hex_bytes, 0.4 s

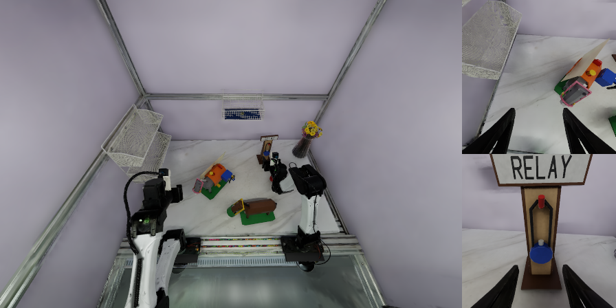R 260 796 625, -15 10 98, 99 1 15, 63. L -265 643 324, -8 64 77, 99 0 11, 71. Camera 892, 1 77 63, 100 -1 0

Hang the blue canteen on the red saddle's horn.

80080080080080080055D8008008008008008003F7
